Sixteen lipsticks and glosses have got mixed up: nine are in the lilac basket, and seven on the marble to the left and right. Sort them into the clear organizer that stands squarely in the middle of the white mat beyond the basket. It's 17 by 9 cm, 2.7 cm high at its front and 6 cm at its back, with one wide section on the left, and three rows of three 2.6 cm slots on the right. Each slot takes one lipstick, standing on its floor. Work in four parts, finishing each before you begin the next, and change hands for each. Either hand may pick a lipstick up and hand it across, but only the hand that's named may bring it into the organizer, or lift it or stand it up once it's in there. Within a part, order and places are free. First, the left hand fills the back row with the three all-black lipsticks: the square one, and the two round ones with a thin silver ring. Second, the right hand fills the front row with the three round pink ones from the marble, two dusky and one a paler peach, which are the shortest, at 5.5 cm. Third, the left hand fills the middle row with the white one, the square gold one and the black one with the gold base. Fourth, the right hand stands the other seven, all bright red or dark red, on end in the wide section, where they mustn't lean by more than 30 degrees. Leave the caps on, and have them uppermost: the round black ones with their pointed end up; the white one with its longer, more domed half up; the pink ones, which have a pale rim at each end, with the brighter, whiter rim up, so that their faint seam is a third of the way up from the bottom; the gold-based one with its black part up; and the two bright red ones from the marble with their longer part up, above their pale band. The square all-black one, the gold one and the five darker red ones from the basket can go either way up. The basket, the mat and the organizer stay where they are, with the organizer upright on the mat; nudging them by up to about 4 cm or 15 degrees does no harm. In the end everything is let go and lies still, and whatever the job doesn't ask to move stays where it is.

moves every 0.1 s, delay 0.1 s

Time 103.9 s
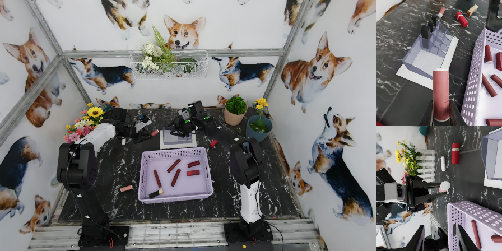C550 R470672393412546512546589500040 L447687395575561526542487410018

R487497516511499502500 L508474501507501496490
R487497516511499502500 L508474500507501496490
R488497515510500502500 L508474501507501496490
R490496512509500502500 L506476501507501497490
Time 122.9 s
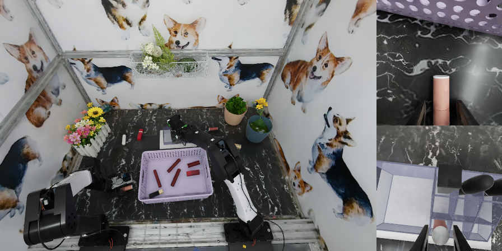C550 R484707408489584553598500521030 L417717335547587516531500405029

L500500499500500500491
L500500499500500500492
L500500499500500500492
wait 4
R500497500 L499496499
R500495500 L498493499
R500492500 L495485498
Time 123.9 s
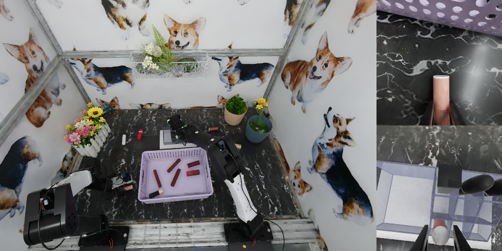C550 R484707408489584553598500521030 L417717334548587515531500405018

R500489500 L493477499
R500482501 L487471511505496499490
R499476501 L482468521510491498490
R498468498499499503511 L486467529513488494490
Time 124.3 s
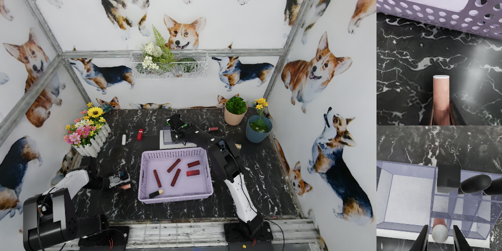C550 R484706407489585552598499521030 L416713334547586517532500405018

R497464494498498506511 L492465536516487491490
R494460487496495510506 L503461542517488488490
R490456482494493515500 L509458548518487486490
R487455479493491518500 L517456550518488483490
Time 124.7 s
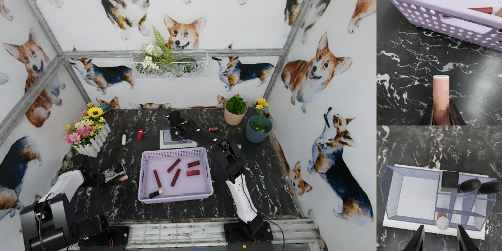C550 R483699406485585550597504523041 L413704343551579534546509412018

R485458476492490519500 L522454550518489481490
R485465474492490519500 L527455546517492479490
R485470472491491518500 L529456542516493479490
R488480475492492514500 L523464532513495483490
